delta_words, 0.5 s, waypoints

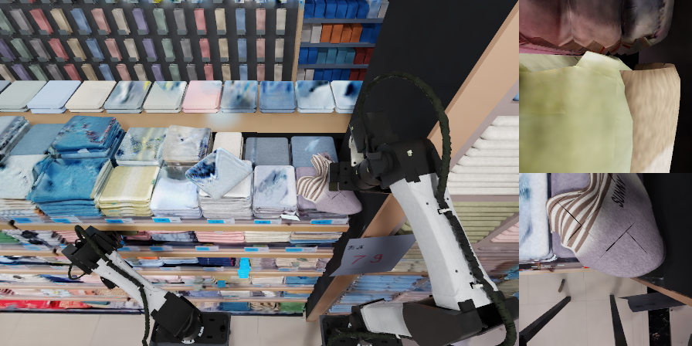R 226 521 398, 3 88 48, 100 -1 -5, 93. L -583 913 497, -28 7 96, -2 -100 6, 44. Camera 1072, 0 77 64, 100 0 0

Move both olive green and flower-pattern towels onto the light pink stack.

R right 0 L right 2 down 10 near 1 tipnear 1 tipright 2 close 5
